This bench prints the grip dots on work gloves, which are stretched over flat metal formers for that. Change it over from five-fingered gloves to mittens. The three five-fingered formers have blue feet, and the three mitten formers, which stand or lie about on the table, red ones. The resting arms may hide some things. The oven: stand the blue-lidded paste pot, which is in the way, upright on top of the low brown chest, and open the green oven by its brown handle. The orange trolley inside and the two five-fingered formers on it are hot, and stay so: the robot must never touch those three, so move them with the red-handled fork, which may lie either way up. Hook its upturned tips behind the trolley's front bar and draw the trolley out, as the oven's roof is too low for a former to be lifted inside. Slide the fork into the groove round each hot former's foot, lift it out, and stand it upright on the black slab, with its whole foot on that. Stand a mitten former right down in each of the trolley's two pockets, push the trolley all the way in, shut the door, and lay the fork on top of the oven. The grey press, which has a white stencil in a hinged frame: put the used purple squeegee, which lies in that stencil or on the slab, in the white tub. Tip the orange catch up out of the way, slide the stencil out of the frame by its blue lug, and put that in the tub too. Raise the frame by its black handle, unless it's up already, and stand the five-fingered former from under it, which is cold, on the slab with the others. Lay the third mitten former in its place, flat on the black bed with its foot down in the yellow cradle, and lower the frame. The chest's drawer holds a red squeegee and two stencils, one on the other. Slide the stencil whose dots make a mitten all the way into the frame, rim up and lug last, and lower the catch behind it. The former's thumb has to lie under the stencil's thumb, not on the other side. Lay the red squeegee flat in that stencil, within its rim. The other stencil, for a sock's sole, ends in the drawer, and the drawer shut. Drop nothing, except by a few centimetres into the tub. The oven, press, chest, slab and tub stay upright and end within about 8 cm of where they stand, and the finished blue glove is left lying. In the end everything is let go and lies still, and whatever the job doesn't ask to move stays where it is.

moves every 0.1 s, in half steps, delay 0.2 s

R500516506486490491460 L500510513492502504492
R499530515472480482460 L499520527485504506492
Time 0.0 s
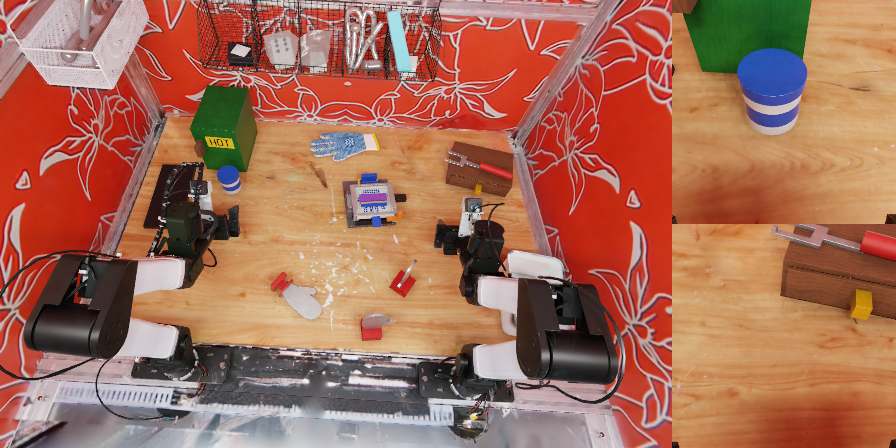C560 R581696369510546588599492493092 L429695377508546588600495494092

R511524555461468472461 L498522567480506508495
R520508589457458464481 L496516604477506511500
R527494594464458469490 L493500606486504510500
R523496574469460472500 L495490587495504507500
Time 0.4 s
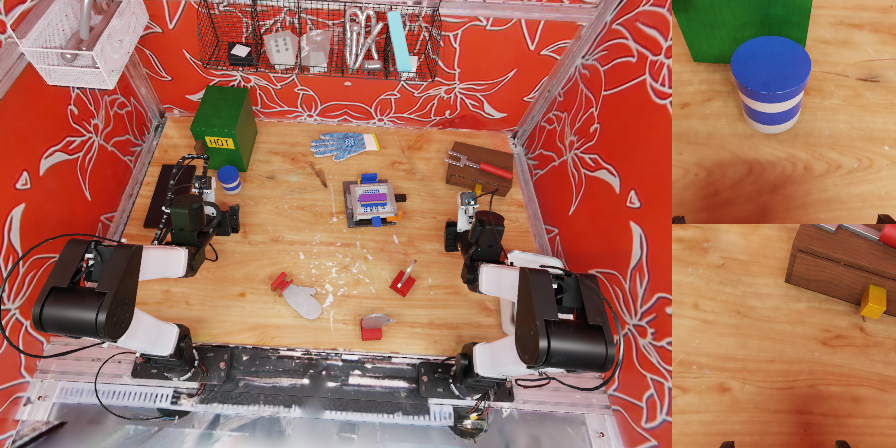C560 R582698374508555583598483502039 L429698383508553584600496493084

R517510548467462478500 L496496541
R515518541467462480500 L496502518
R516512539468460483500 L496502505
R519508536469460485500 L497498508
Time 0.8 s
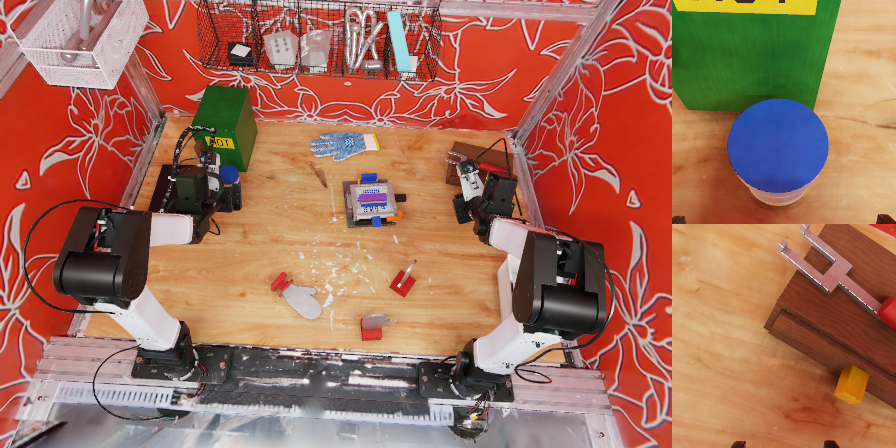C560 R588695389504564577593470520035 L429697396507556583600498492084

R521506532470460488500 L497496508
R519506530470458490500 L497496508
R519508519471456492500 L497496509
R519508511470454494500 L497496509
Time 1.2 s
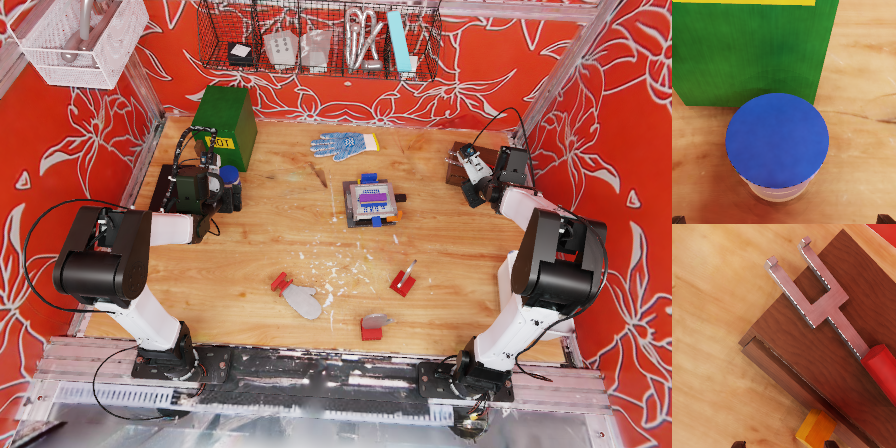C560 R594693399499572569585464538035 L429698396507556582600499492084

R520508505472454497500 L497496509
R518506504472454497500 L497494509
R514508496475452500500 L497496509
R511508487475452504500 L497496508
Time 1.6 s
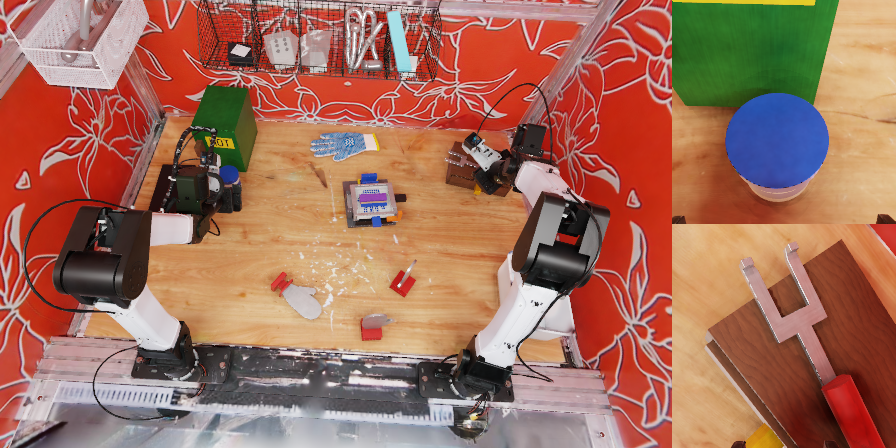C560 R600691405492579561574463556035 L429698396507556582600499492084

R508508475475450506500 L498496506
R508508471474450508500 L498496506
R511502468479448512500 L498496506
R512498464483446513500 L497496508
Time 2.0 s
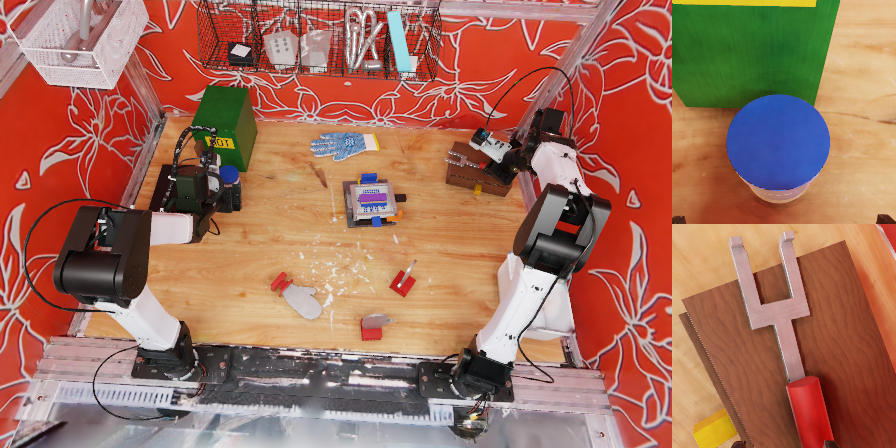C560 R606690409484584553560466573035 L429698396507556582600499492084

R520498479490460509500 L498496506
R523498495499476504500 L498496506
R502504494498486506500 L498496506
R489506490497490509500 L498496506
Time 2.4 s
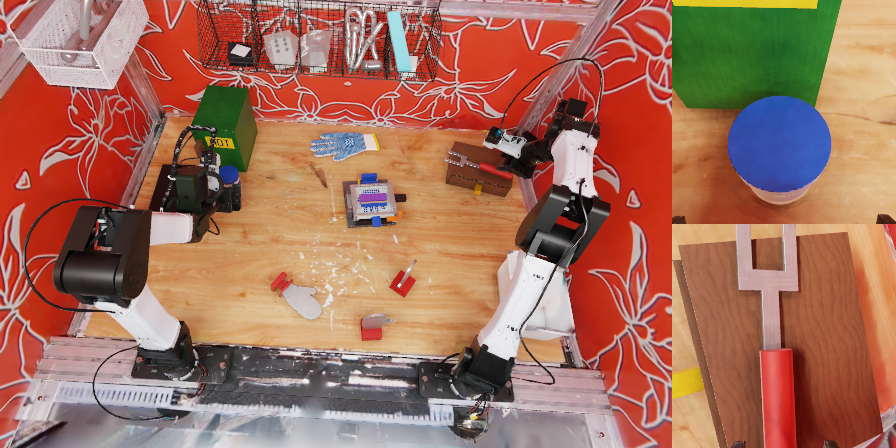C560 R614687410477585547544466583035 L429698396507556582600499492084

R483508488496492511500 L498496506
R482508492496494511500 L500496506
R482508492496494511500 L501496504
R482508492496496511500 L499498504
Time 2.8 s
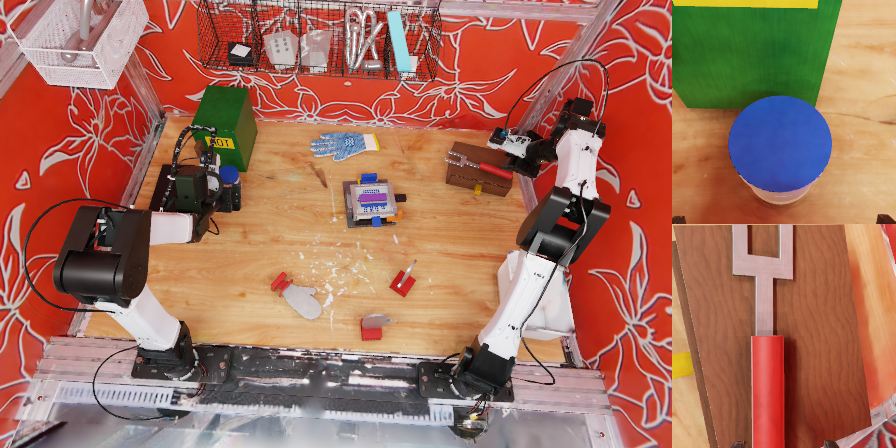C560 R616687410476585547541465584035 L429698396507556582600499492084

R482508492494496511500
R482508492494496511500
R482508492494496511500
R484510492496496511500
R484510492496496511500
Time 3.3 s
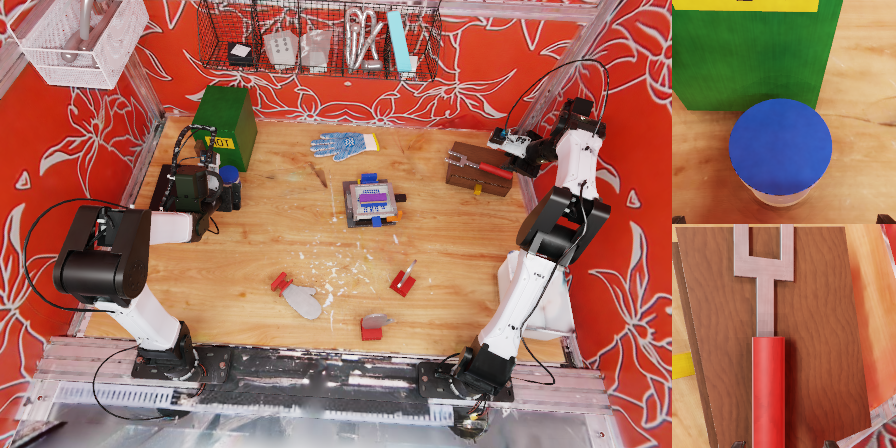C560 R616687410476585547540465584035 L429698396507556582600499492084

R484510492494496511500
R484510492495496509500
R484510492495496509500
R484510492495496509500
R486510491497496509500
R486510491497496509500 L500502519503498499500
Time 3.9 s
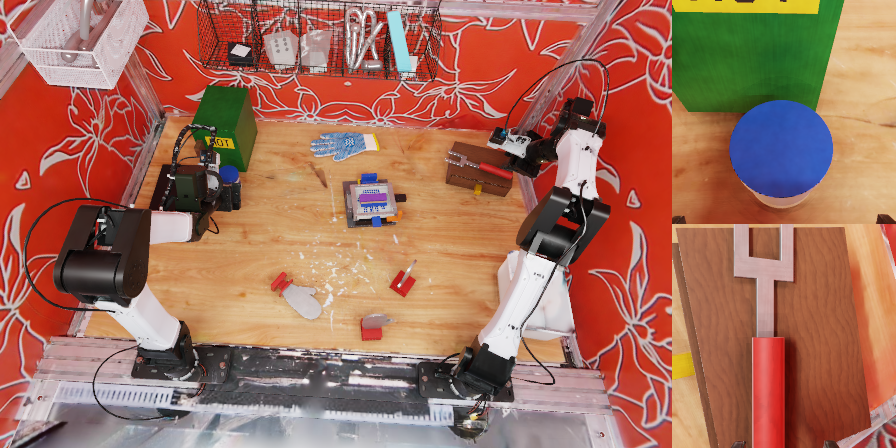C560 R616687410476585547540465584035 L429698397507556582600499491084

R486510491495496509500 L500504538507496498500
R484508492496496511500 L501512551507496498500
R484508492497496509500 L501514551506496500500
R484508492497496509500 L500504536506496500500
R484508492497496509500 L505502529507498498500
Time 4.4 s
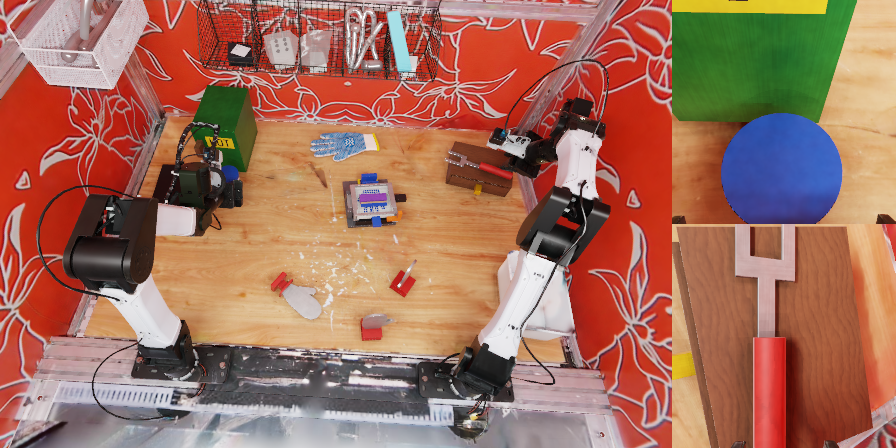C560 R616687410476585547540465585035 L429701402507557582600499491084

R484508492497496509500 L506502525507498498500
R484508492494496511500 L507506528
R486506493495496509500 L507504522
R489506494495498507500 L509502518
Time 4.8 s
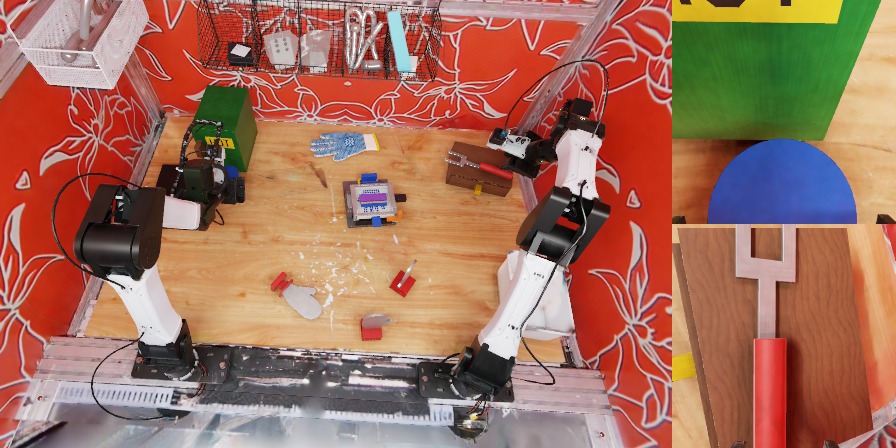C560 R615687410475585547540465585035 L429703406507556582600499491084

R491504495496498505500 L507500517504498499500
R493504495 L504502518
R493504495 L504500514
R493504495 L504498508
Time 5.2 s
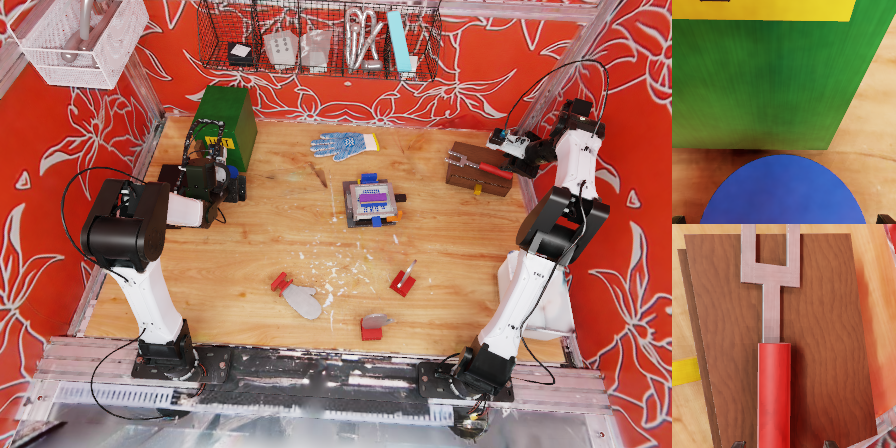C560 R615687410473585546540466585035 L429705409507556582600499491084

R493504495 L502500501500498500500
R493504495 L497504497498500499500
R493504495 L499504497
R493504495 L501504496498500499494
R493504495 L501504496498500499494
R493504495 L501504496498500499488
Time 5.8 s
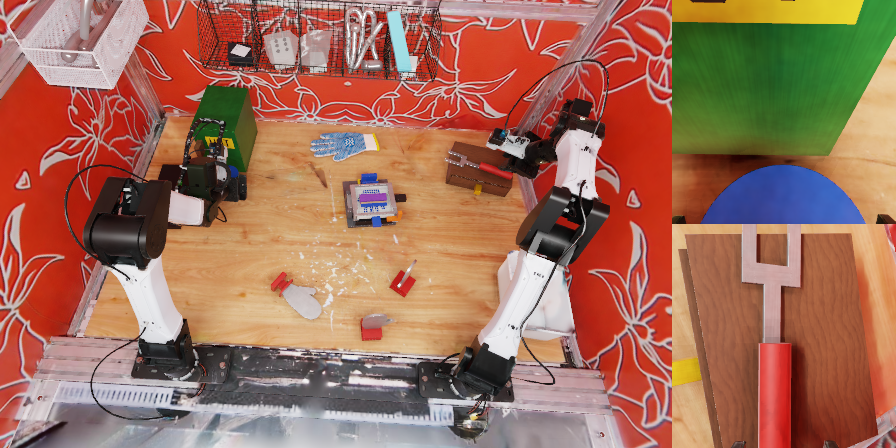C560 R615687410473585546540466585034 L429706409507556582600499491083

R495504496 L501504496498500499488
R495504496 L501504496500500500488
R493504495 L501504496500500500488
R493504495 L501504498500498500488
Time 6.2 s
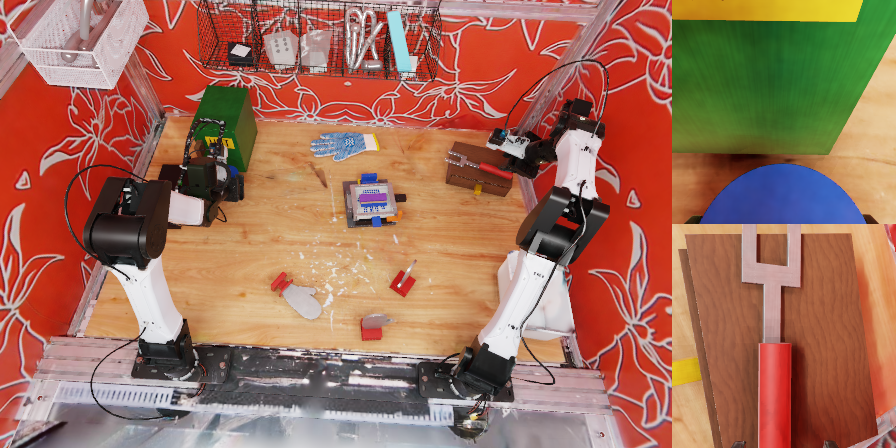C560 R615687410473585546540466585034 L429706409507556582600499491069

R493502495 L501504498500500500488
R493504495 L499504497500498500488
R493504495 L499504497500498500494
R493504495 L499504497500498500494
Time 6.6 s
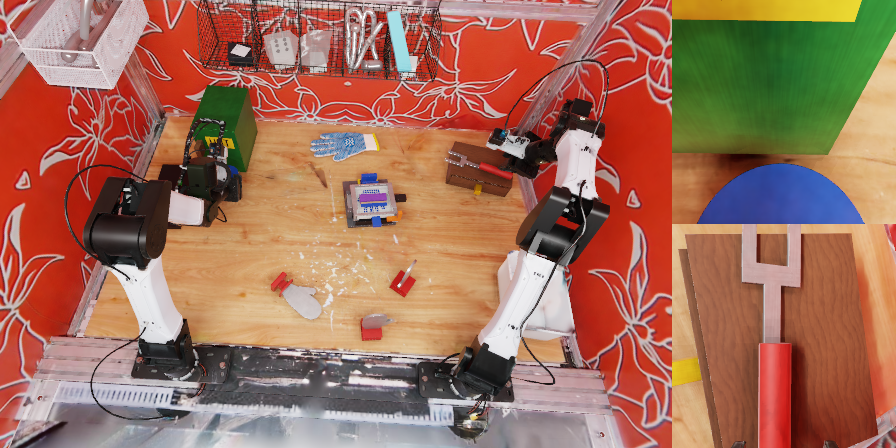C560 R615687410473585546540466585034 L430706409508556582600499491057

R493504495 L499504497500498500494
R493504495 L499504497500498500504
R493504495 L499504497
R493504495 L501504496
R495504496 L501504496
R495504496 L501504496
R495504496 L501504496
R493504495 L501504496
R493504495 L501504496
R493504495 L499504497
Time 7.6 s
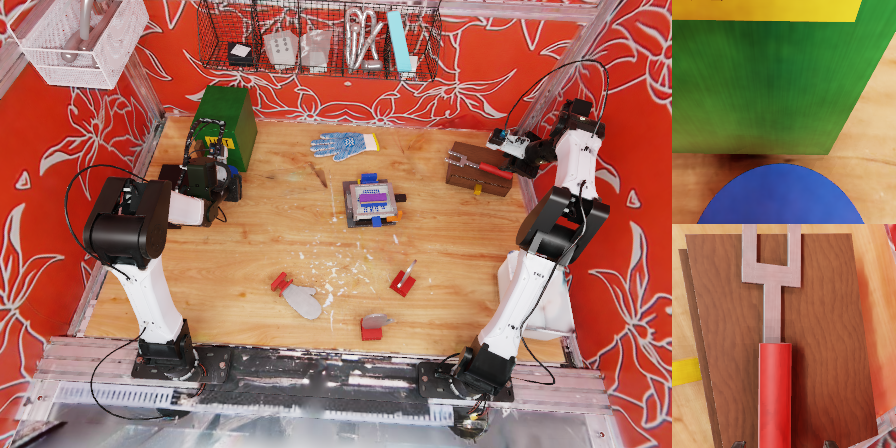C560 R615687410473585546540466585034 L430706409508556582600499491057

R493504495 L499504497
R493504495498500506500 L499504497
R493504495 L499504497
R493504495496500505500 L498480499500500500500
R493502495 L500456500502500501500
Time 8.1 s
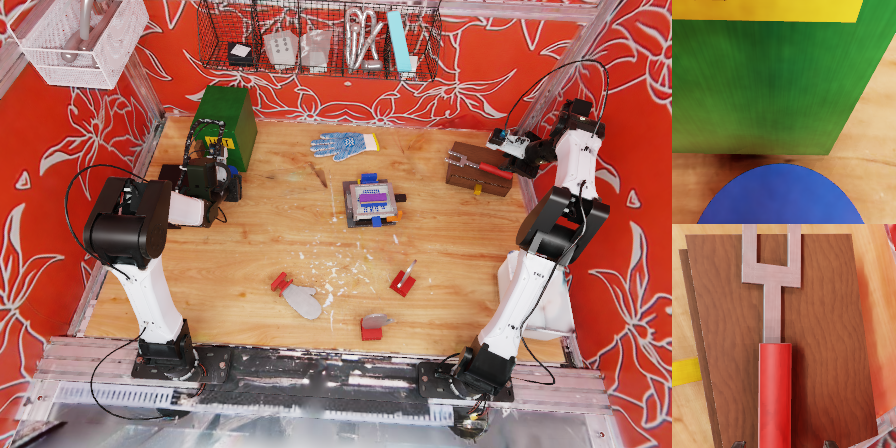C560 R615688409473585546540466585034 L429706409508556583600499492057

R495500496 L520438477504508499500
R495500496 L543422456504514499500
R495500496 L591424445509524499500
R495500496 L637430446513534498500
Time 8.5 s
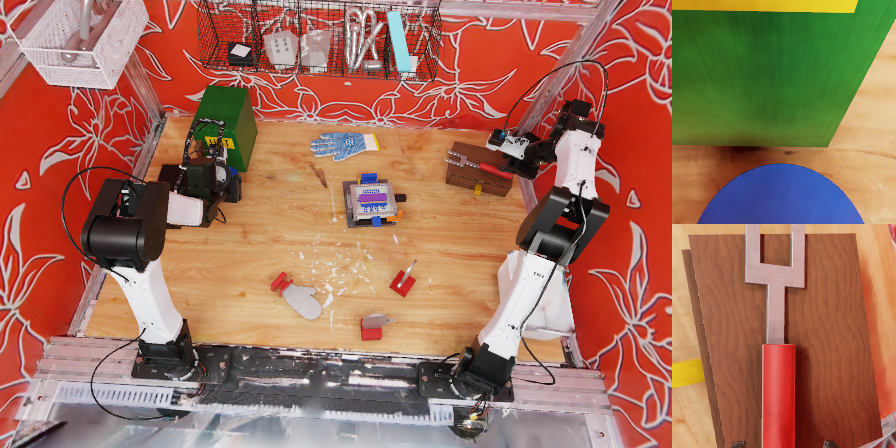C560 R614688409473585546540467585034 L430705407508558581600499491057

R495500496 L667450471511540498500
R495500496 L672464492507538498500
R495500496 L665460530508532496500
R495500496 L666458559510530497500
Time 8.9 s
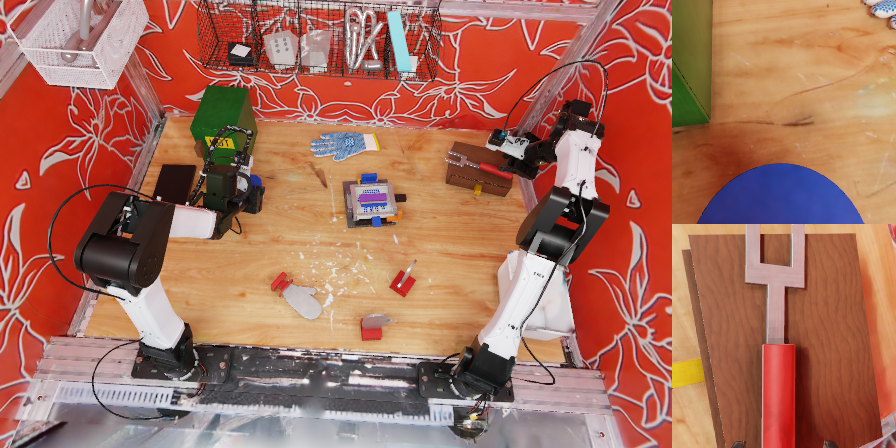C560 R614688409473585546540467585034 L451701397523558578596499473057

R495500496 L650462575510524495500
R496500499 L632470577510520495500
R496498499 L585490555510514495500
R496498499 L548506532512510496500
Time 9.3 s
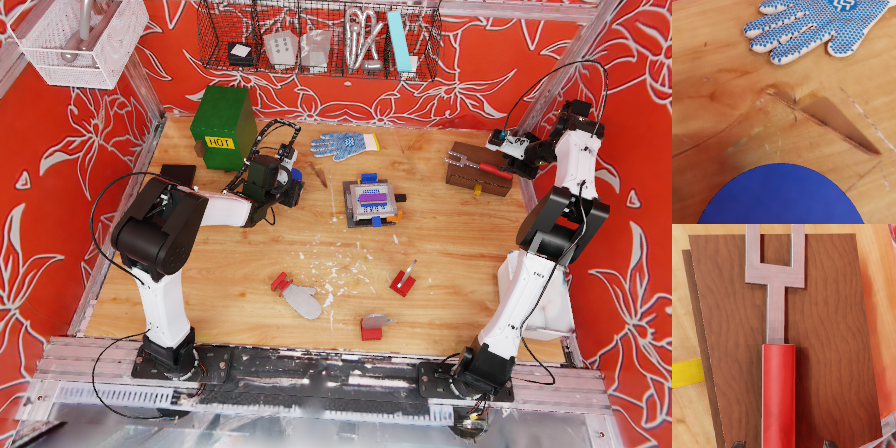C560 R614688409473585546540467585034 L477700404536557574590499457057

R496498499 L519512511508506496500
R496500499 L514508507508506496500
R496500499 L513492506510506497500
R496500499 L509490505507504498500
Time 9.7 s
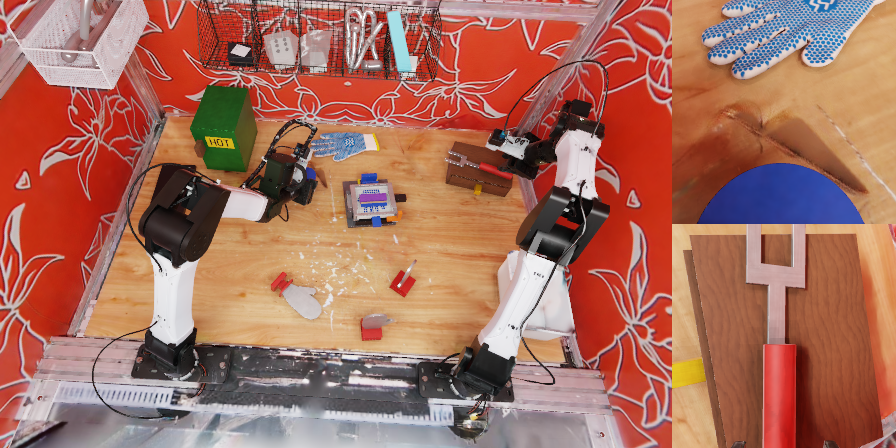C560 R614688409473585546540467585034 L484706408538557573589499454057

R496500499 L502494505503502499500
R496500499 L497496508500500500500
R496500499 L498496506
R496500499 L502496505
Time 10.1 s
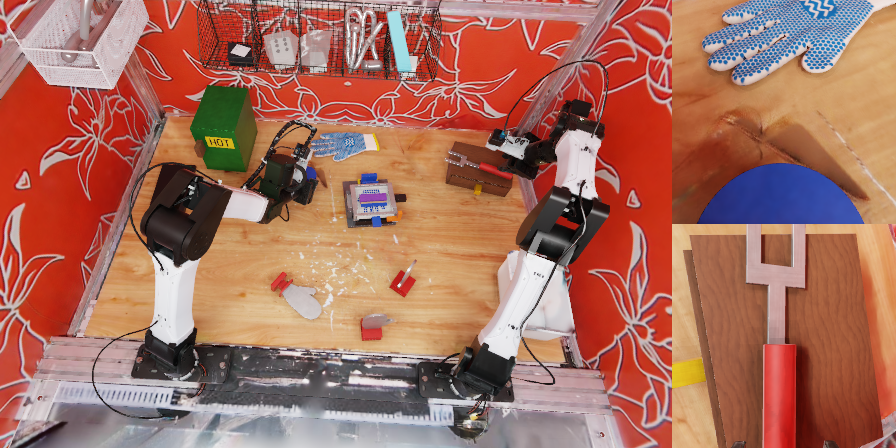C560 R614688409473585546540467585034 L484706409539556574589499454057

R496500501 L503496503
R496500501 L503496503
R496500499 L503496503
L503496503
L503496503
R496500499 L503496503
R496500499 L503496503
L502496505
L501496504
L501496503
L501496503
L501496503
L501496503
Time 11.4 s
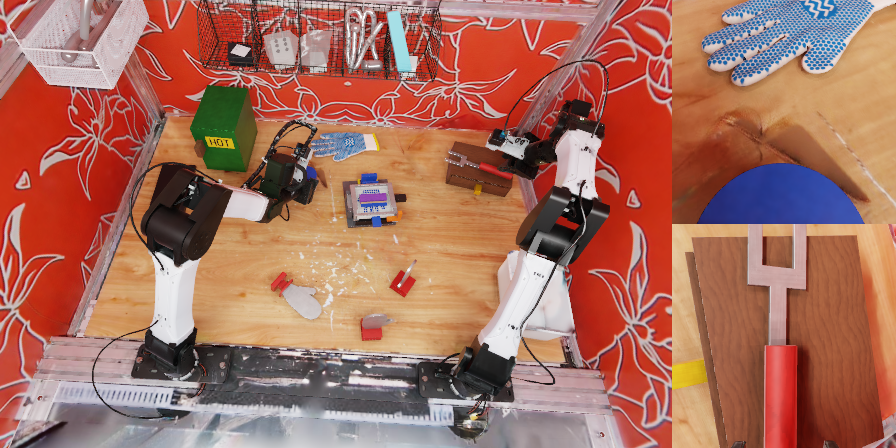C560 R614688409472585546540467586034 L484706409539556573589499454057

L501496503
L501496503
L501496503
hold
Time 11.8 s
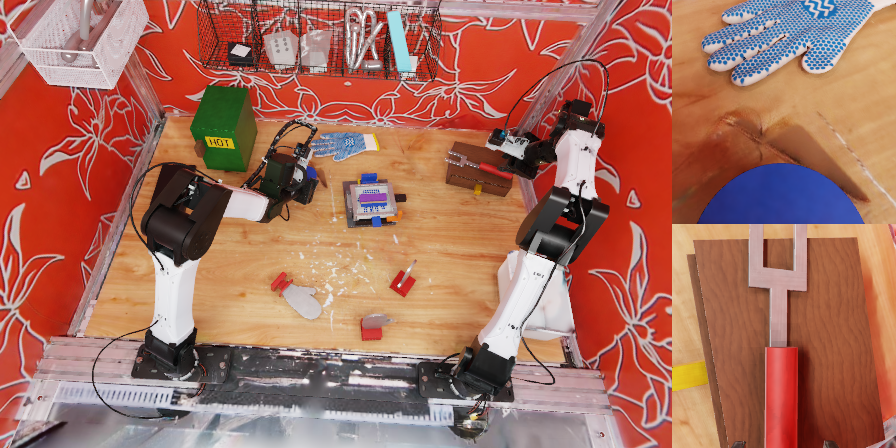C560 R614688409472585545540468586034 L484706409539556573589499454057

hold
L499496502502502501527
L499496502502500501527
L499498502502500501517
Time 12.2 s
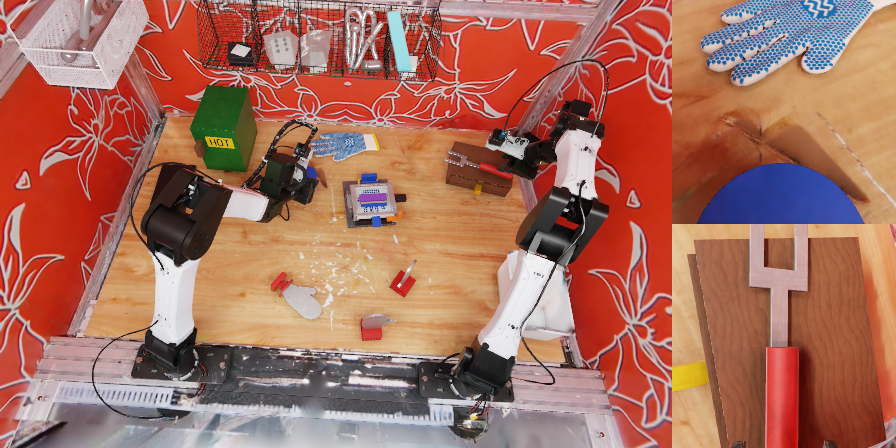C560 R614688409472585545540468586034 L484706409539556573589499454062

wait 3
L486488474497500501500
L471478448492500504500
L460462425490500505500
L458436420492500506500
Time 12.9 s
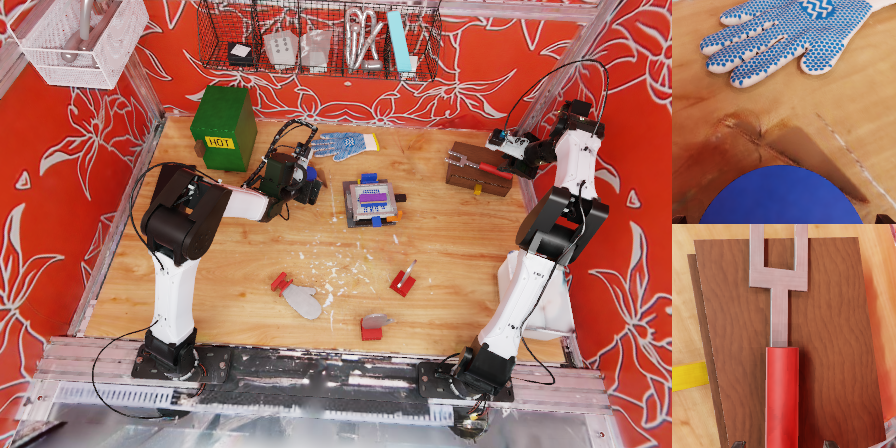C560 R614688409472585545540468586034 L484706408539557572588499453083

L442404440495496502494
L421396452490492503494
L393394474490486503488
L374398486490484503488
